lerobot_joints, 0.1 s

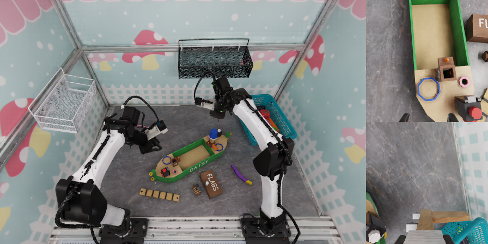R joints 24 120 127 -64 6 -55, 479 -108 239, 53 12 -84, 84 -25 49, 30. L joints -10 83 76 -63 33 50, 291 161 212, 18 -59 -79, -92 -39 9, 31. Camera -118 47 886, 63 0 -78, 0 -100 0
{"right_j1.pos": 24.4, "right_j2.pos": 120.1, "right_j3.pos": 127.4, "right_j4.pos": -64.5, "right_j5.pos": 5.9, "right_j6.pos": -54.8, "right_grip.pos": 32, "left_j1.pos": -9.7, "left_j2.pos": 83.2, "left_j3.pos": 75.7, "left_j4.pos": -63.0, "left_j5.pos": 33.3, "left_j6.pos": 50.3, "left_grip.pos": 33}

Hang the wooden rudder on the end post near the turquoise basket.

{"right_j1.pos": 20.0, "right_j2.pos": 122.4, "right_j3.pos": 127.7, "right_j4.pos": -61.7, "right_j5.pos": -2.2, "right_j6.pos": -45.2, "right_grip.pos": 0, "left_j1.pos": -6.7, "left_j2.pos": 78.3, "left_j3.pos": 69.6, "left_j4.pos": -59.9, "left_j5.pos": 36.7, "left_j6.pos": 67.6, "left_grip.pos": 33}
